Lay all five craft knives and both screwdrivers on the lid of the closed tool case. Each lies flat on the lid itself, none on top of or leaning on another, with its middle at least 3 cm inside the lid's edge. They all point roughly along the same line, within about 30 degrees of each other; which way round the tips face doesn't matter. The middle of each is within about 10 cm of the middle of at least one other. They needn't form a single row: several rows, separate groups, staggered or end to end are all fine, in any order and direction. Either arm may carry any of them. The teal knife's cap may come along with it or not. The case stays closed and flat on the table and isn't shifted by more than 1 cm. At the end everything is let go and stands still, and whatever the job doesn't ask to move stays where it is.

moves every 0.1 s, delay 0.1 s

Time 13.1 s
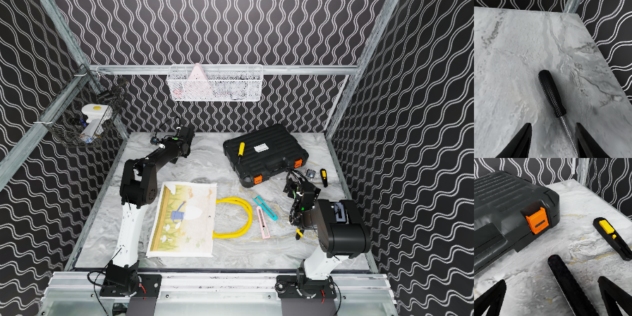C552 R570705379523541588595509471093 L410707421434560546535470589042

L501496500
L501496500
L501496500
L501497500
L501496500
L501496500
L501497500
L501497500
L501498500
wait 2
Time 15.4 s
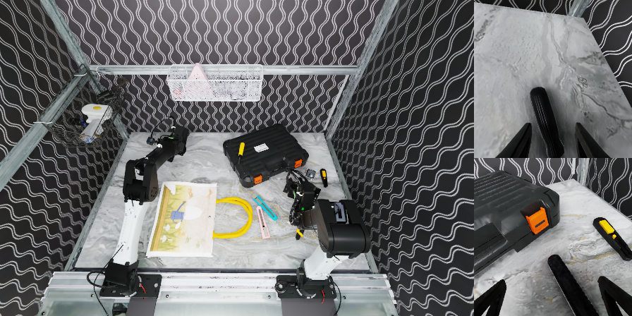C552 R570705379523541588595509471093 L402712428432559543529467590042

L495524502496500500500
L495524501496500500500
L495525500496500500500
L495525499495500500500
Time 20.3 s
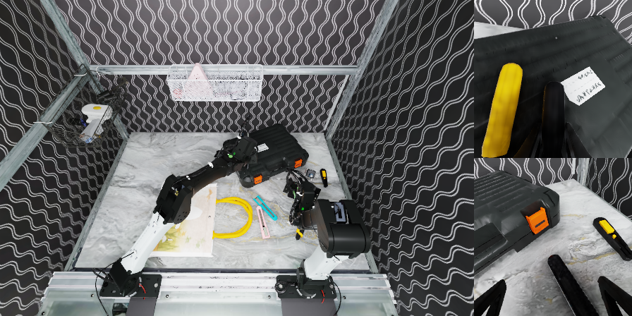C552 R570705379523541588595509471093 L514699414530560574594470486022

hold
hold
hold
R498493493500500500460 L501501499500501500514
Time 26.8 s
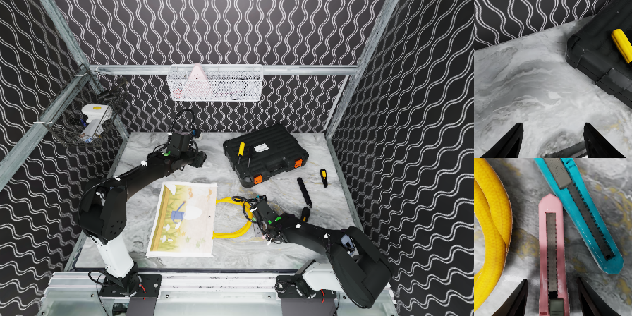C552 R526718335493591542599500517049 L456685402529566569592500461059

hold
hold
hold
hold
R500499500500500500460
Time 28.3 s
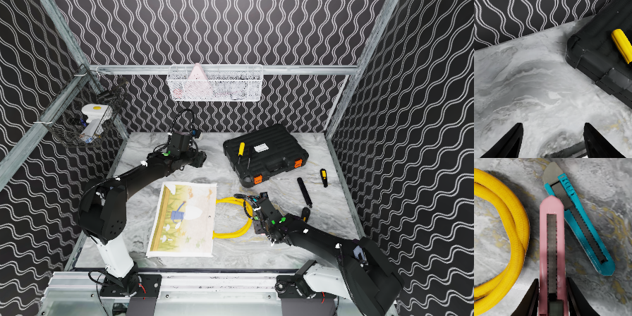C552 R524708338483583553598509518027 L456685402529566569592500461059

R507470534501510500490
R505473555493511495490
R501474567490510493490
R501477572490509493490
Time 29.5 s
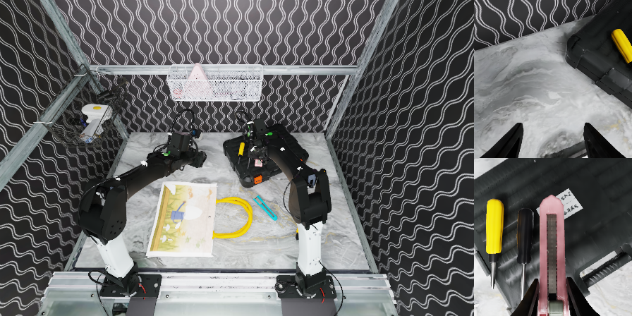C552 R524688406502588548599503489027 L456685402529566569592500461059

R501531511494502498490
R501525504495501498490
R500517503497501499490
R501510502
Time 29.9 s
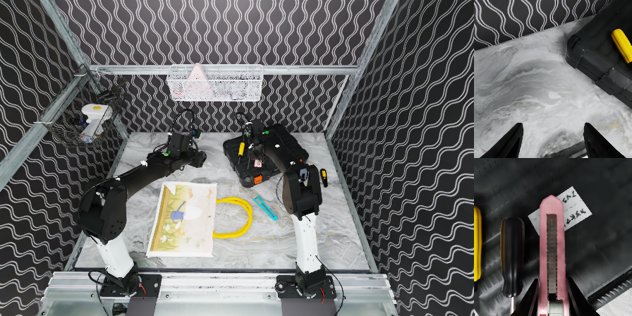C552 R524697408504590543599501488027 L456685402529566569592500461059

R501506501
R501504501
R501504501
R501505501
R501505501
R501504501
R500503501
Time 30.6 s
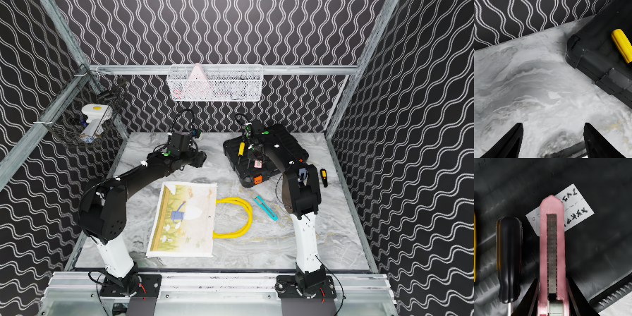C552 R525698408505591542599501488027 L456685402529566569592500461059

hold
hold
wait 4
R500500500500500500514
R500500500500500500514
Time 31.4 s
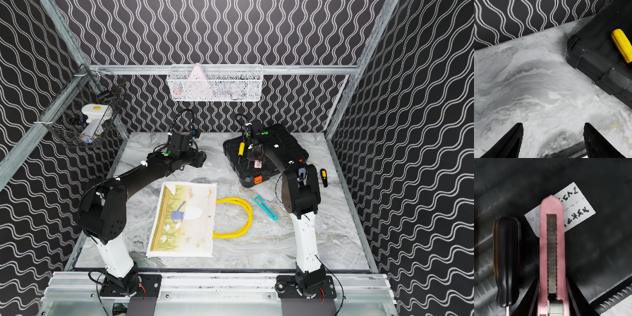C552 R524698409505591542599501488027 L456685402529566569592500461059

R500500500500500500512
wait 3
R500485500503500501500
R500469499506500502500
R500453497510500503500
R500438495513500504500
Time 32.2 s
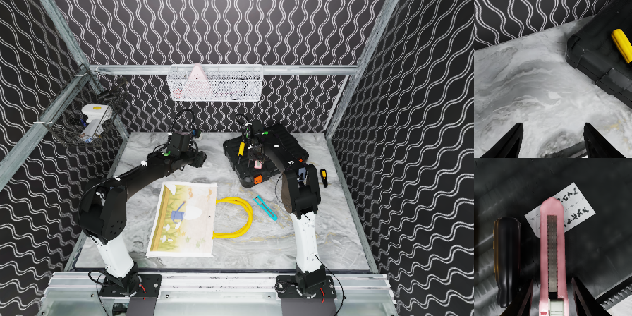C552 R524697409504590543599501488039 L456685402529566569592500461059

R500440483512496504500
R500454472508492502500
R500485450503480500500
R498507437501470499500
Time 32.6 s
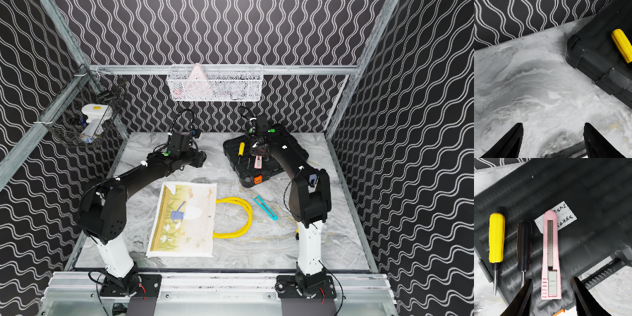C552 R526683402500586551600505491039 L456685402529566569592500461059

R499522427503462498508
R497521430508458499508
R496519435514456499505
R497519438519456500500
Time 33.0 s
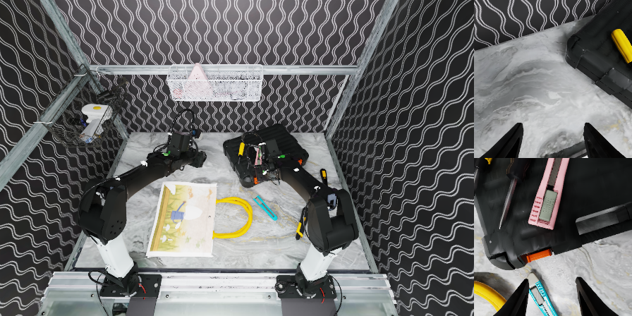C552 R529696374487589544597502526047 L456685402529566569592500461059

R496516445519461500500
R494514451519465501500
R496508467514477500500
R500507476509488499500
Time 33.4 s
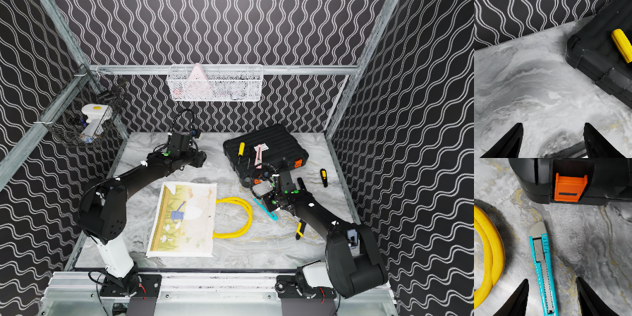C552 R532705354473584547584497554047 L456685402529566569592500461059

R499501489506494500500
R498499495505496500500
R498498497504496500500
R498498497503496500500
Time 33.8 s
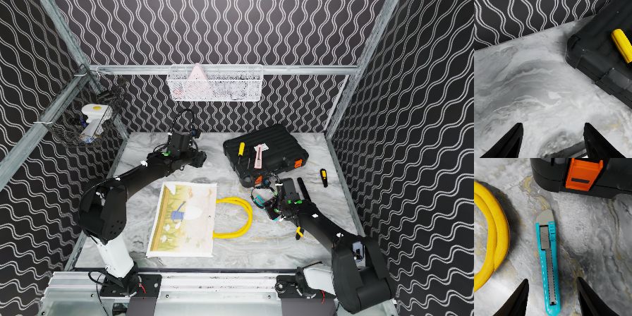C552 R532705352472582549583494556047 L456685402529566569592500461059

R499499496503497500500
R499499496502497500500
R499499497502497500500
R499499499
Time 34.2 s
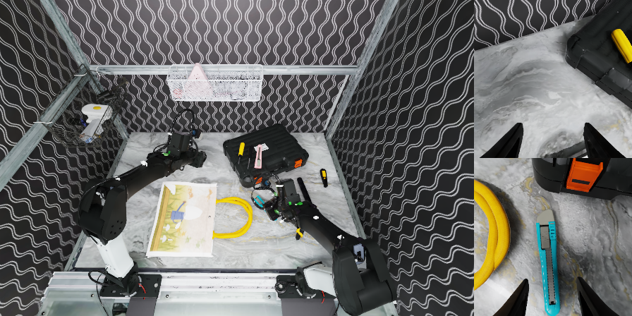C552 R532705352472582551582493557047 L456685402529566569592500461059

R498500498
R498500498
hold
hold
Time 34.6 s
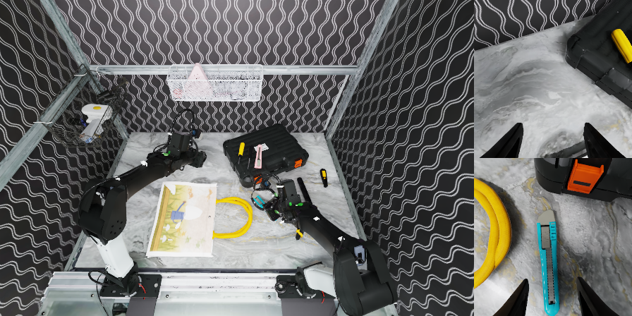C552 R532705351471581551581492558047 L456685402529566569592500461059

hold
hold
hold
R500507500500501501500
R501514499499501502500
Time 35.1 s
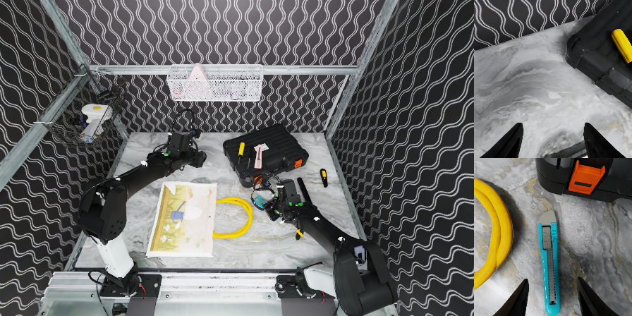C552 R532705351471581551581493558047 L456685402529566569592500461059

R499523502500500504500
R495529507501499506500
R493528511499499505500
R491521514498499504500
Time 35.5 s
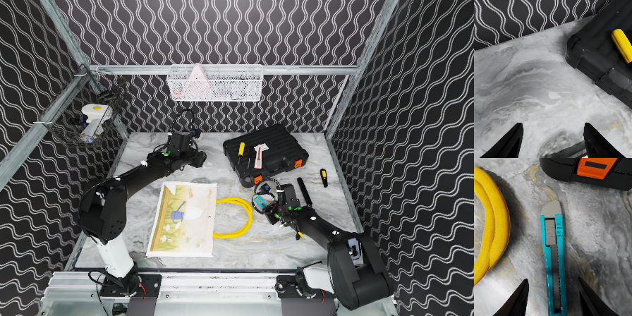C552 R531715350468582548581497559047 L456685402529566569592500461059

R492511516499499502500
R493505515
R495500513
R497500509
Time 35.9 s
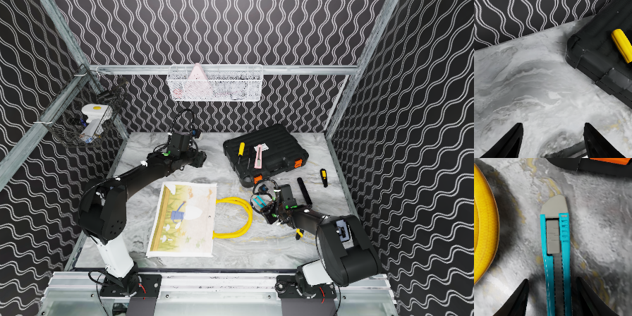C552 R530718353466582546580499560047 L456685402529566569592500461059

R499500506
R499500506
R499500505
R499500505
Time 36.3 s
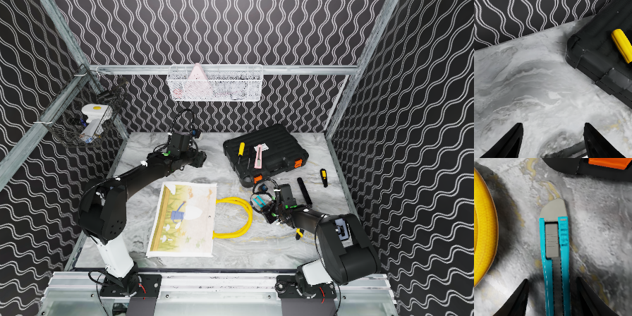C552 R530718353466582547580499560047 L456685402529566569592500461059

R499500504
R500500503
hold
hold
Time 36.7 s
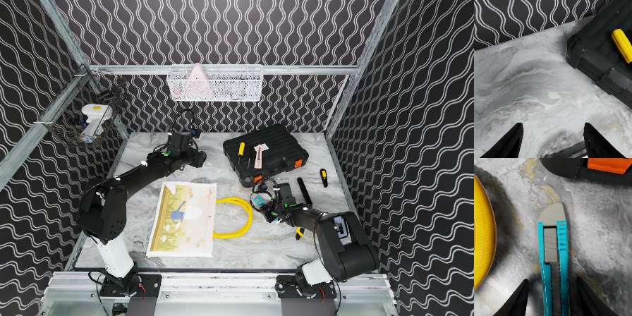C552 R529718354466582547580499560047 L456685402529566569592500461059

hold
hold
R500500500499500500460
R501500500499500500460
R500500500499500500472
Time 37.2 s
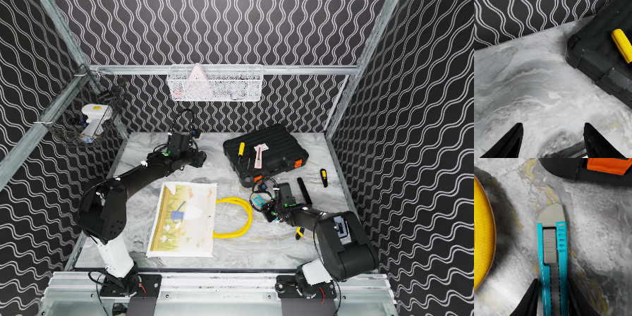C552 R529718355466582547580499560025 L456685402529566569592500461059

R500501498499500500476
R500501498499500500476
R500500498499500500476
R501490499503500501490
R500479500508500502490
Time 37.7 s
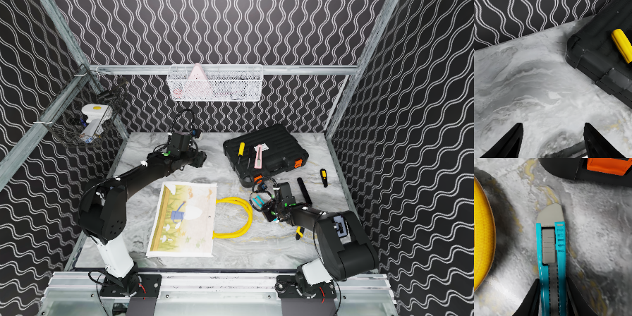C552 R529718355466582546580499560025 L456685402529566569592500461059

R502460501514502504490
R504447501519503505490
R510448507515510505490
R515456514508516503490
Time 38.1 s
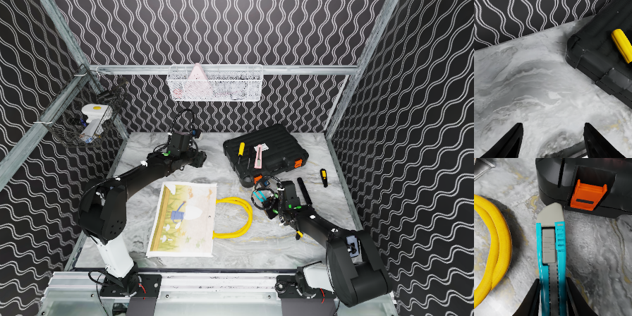C552 R529702356463570561581493558025 L456685402529566569592500461059

R517468528499522502490
R517470542494526502490
R518476556491530501490
R520485563487533501490
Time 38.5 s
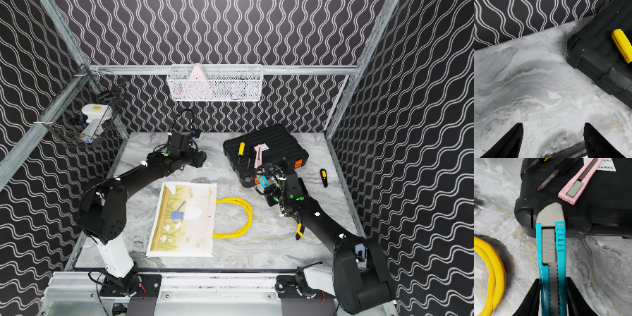C552 R531691369474570566592496540025 L456685402529566569592500461059

R522494567486536500490
R523499569487538500490
R523502569490537499490
R524505569492535499490
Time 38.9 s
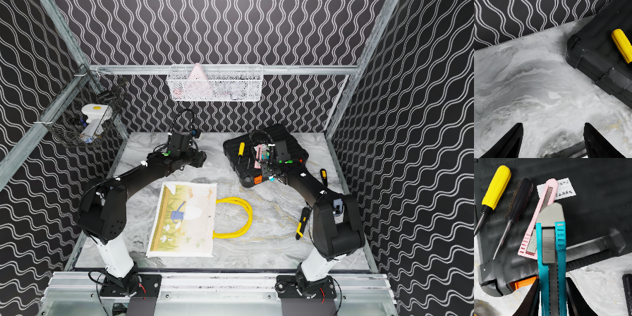C552 R533688395493578562600501509025 L456685402529566569592500461059

R523511560495527499490
R522516551497520499490
R515522529497511498490
R507523518497504498490
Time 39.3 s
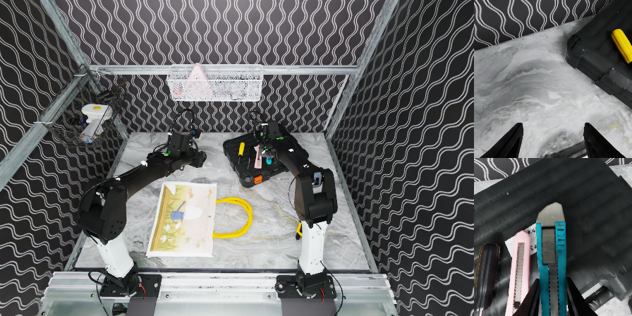C552 R537692415506580560599502488025 L456685402529566569592500461059

R503520508497501498490
R502515506
R502507505
R502503504
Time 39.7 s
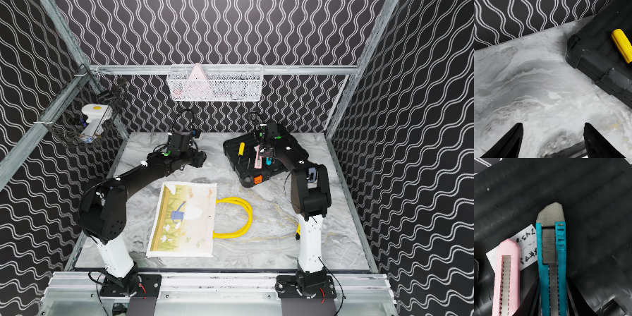C552 R537698416507582556599501487025 L456685402529566569592500461059

R502501504
R502501504
R502501504
R502500504
R502500504
R502499504
R502499503
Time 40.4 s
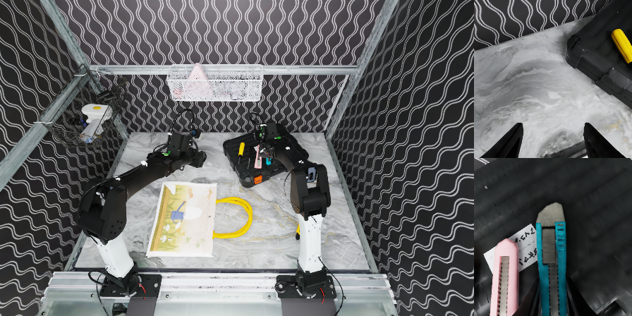C552 R537698417507582557599501487025 L456685402529566569592500461059

R502499502
R502499501
hold
hold
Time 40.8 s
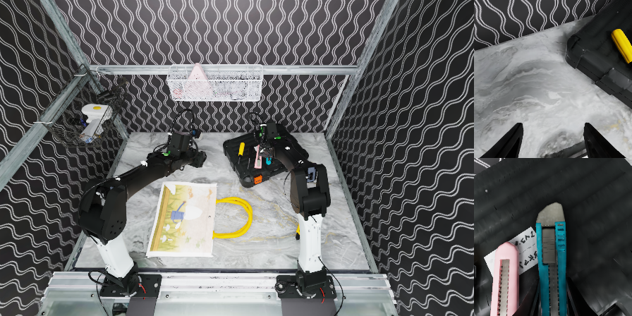C552 R538698417507582557599501487025 L456685402529566569592500461059

hold
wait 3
R500500499499499500514
R500500499499499500514
R500500499499499500512
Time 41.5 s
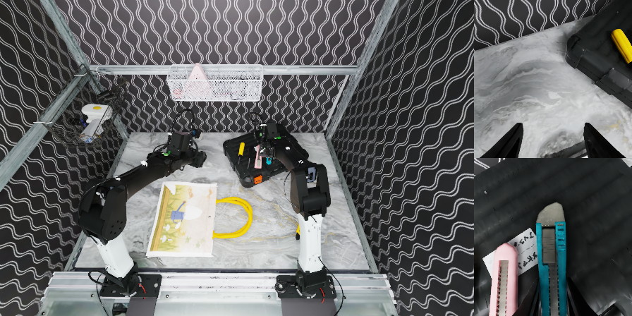C552 R538698417508581558599500487037 L456685402529566569592500461059

hold
hold
hold
R499485498502500501500
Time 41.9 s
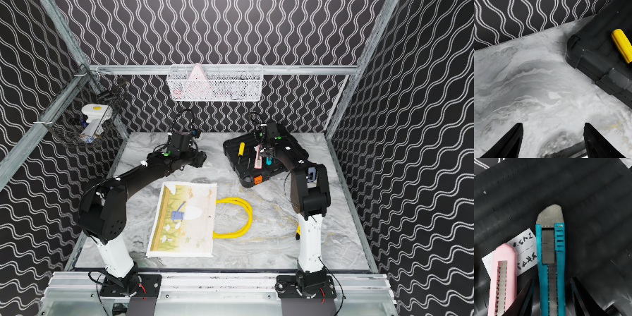C552 R538698418508581558599500487037 L456685402529566569592500461059

R498471497505500502500
R499457495508499502500
R499444492510499503500
R502447482509500503500
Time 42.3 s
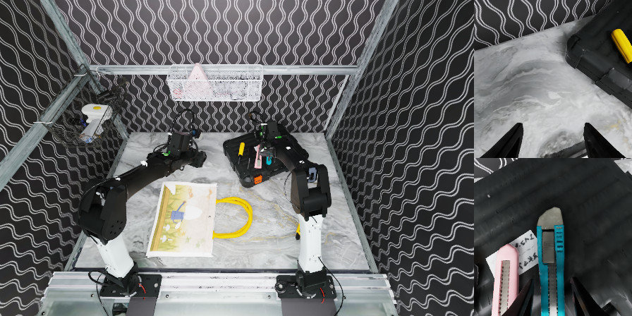C552 R538692418507579561599501487037 L456685402529566569592500461059

R506462471505500502500
R513488451499501502500
R519506439495502502500
R524514430495504503513
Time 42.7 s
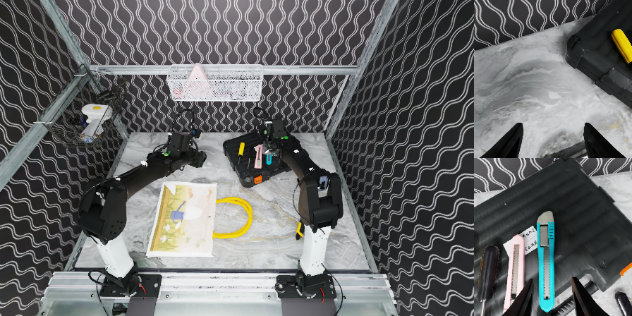C552 R542687405507579560599501487037 L456685402529566569592500461059

R524513430497505504513
R524511431500506505507
R524511432502507506500
R524512432504509506500
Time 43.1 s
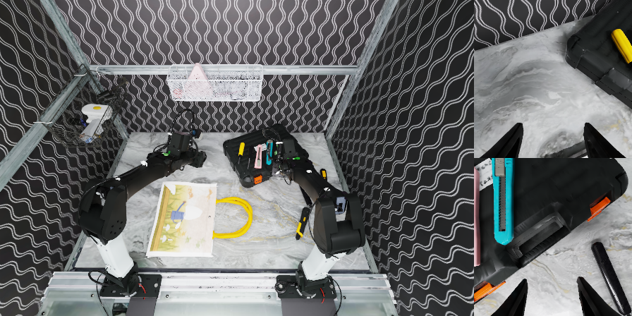C552 R551693380509584554598501482050 L456685402529566569592500461059

R524514432505509506500
R524515433507510506500
R525517433509511506500
R523517440511511505500
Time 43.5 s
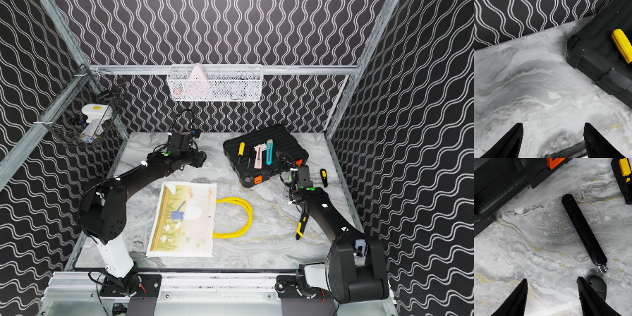C552 R561700356512583555596505472050 L456685402529566569592500461059

R520516447513511504500
R514512462512508502500
R510510472510506501500
R505506486507504501500
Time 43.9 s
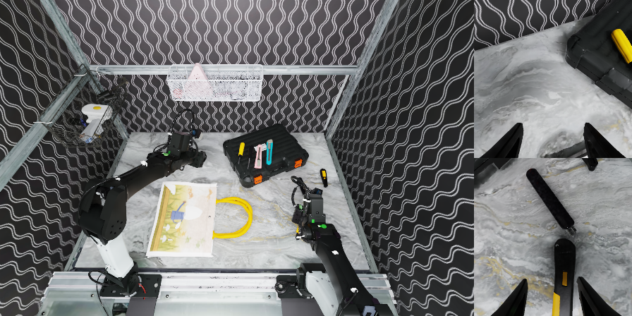C552 R567703340517575564593510464050 L456685402529566569592500461059

R502506493503502501500
R500505497
R500506498
R500505498
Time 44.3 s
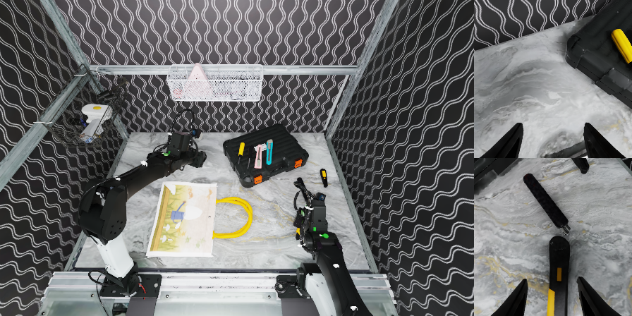C552 R568703339517573566592511464050 L456685402529566569592500461059

R499505498
R499504498
R499502499
hold
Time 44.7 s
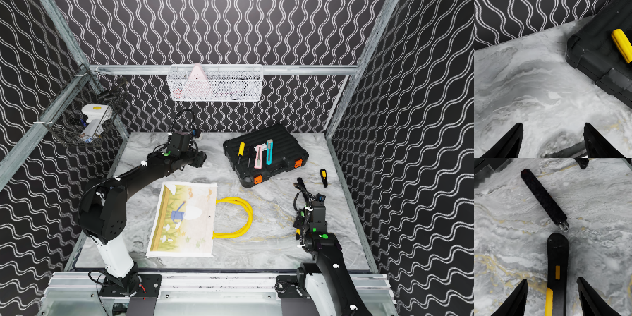C552 R568705338518574565592510463050 L456685402529566569592500461059

hold
hold
hold
hold
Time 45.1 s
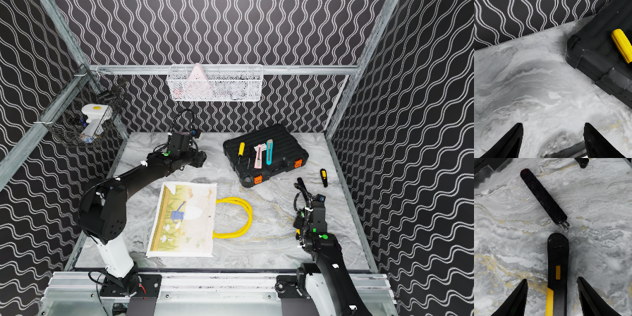C552 R568705338517574565592511463050 L456685402529566569592500461059

hold
R500506500496500500500
R501513501492501500500
R501522501485501501500
R501529501479501501500
R501522504482501500500
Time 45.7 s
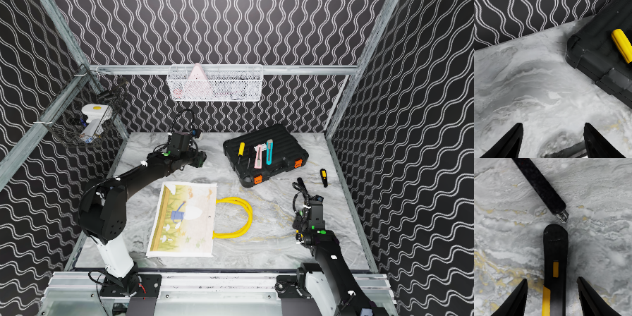C552 R568713337517584552592506461050 L456685402529566569592500461059

R501513507487500500500
R501506507493500500500
R502502507495501499500
R501500506
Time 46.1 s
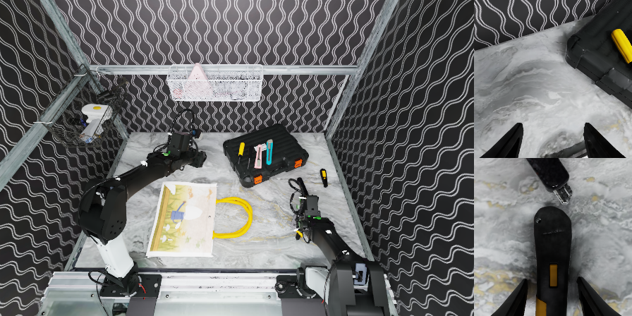C552 R568718338516590540592501460050 L456685402529566569592500461059

R501499503
R502499501
R502499500
R502499500
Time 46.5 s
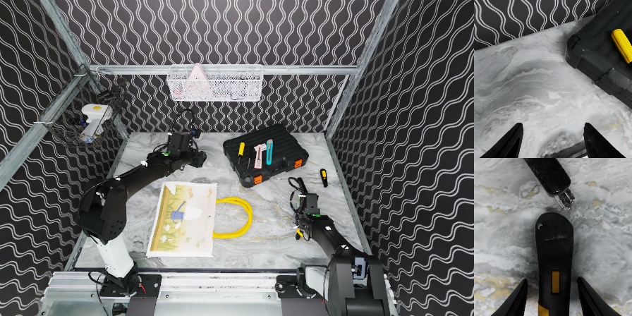C552 R568718338517590540591501460050 L456685402529566569592500461059

R502499500
hold
R502499499
R502500499
hold
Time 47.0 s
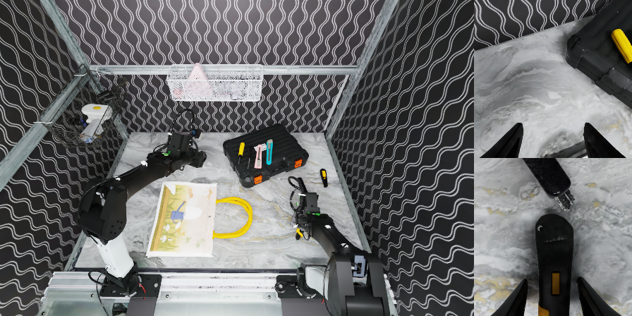C552 R568718339517591539591500459050 L456685402529566569592500461059

hold
hold
hold
hold
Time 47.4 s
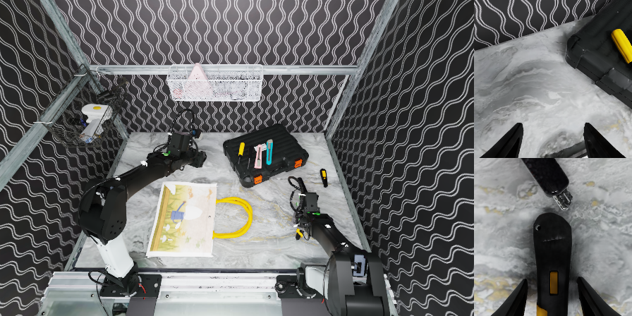C552 R568718338518591538591500459050 L456685402529566569592500461059

R500499500500499500460
R500499500500499500460
R499499500500499500469
R499500501500499501471
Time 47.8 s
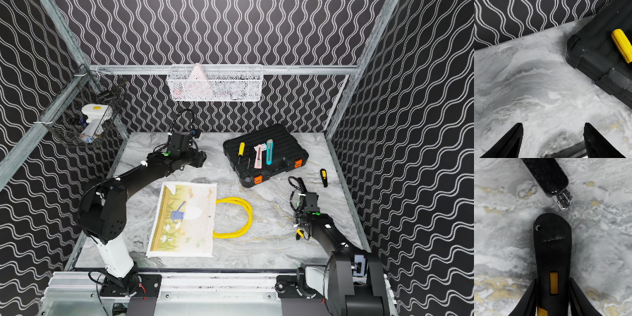C552 R568718338518591538591499459030 L456685402529566569592500461059

R499500501500499501471
R499500501500499500471
R499490502506499500490
R499481503512499500490
R499463505523499500490
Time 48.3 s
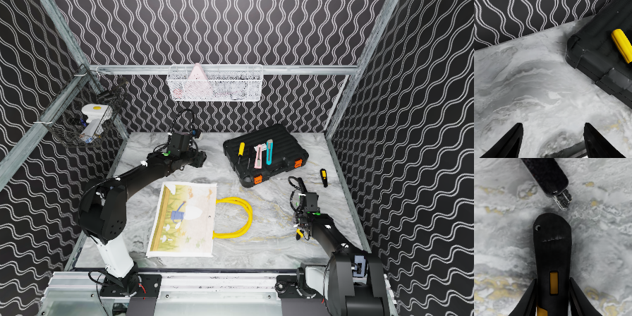C552 R568716339518589542591501459030 L456685402529566569592500461059

R498453505530499499490
R494453511521496500490
R492456520510494499490
R487465539494491499490
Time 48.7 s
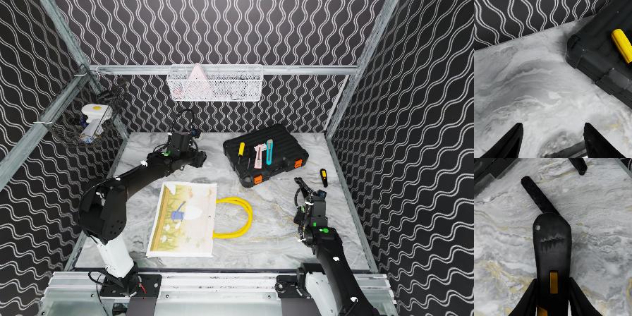C552 R568699342518575564592511462030 L456685402529566569592500461059

R483466554487488499490
R480476569483487500490
R479486573481487500490
R478493573483487500490
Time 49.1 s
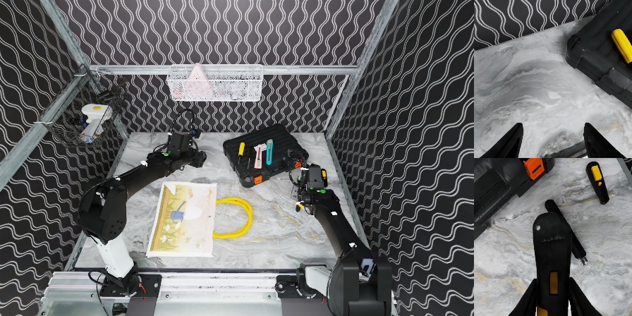C552 R563690365512585552596504471030 L456685402529566569592500461059

R478497572484488500490
R478499570487489500490
R479500570490489500490
R479502569494490500490
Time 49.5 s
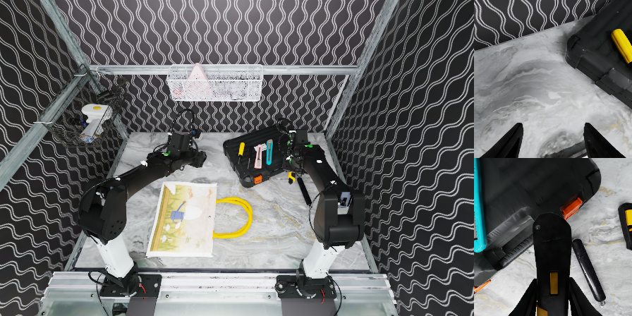C552 R558688393508590542598500481030 L456685402529566569592500461059

R479504569496491500490
R482511561499494500490
R484518554501497500490
R490526531
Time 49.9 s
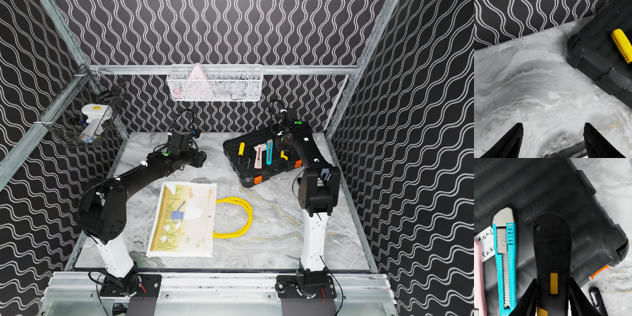C552 R553689418506589545599500486030 L456685402529566569592500461059

R493528519
R496524508497500501490
R496517507
R496510506
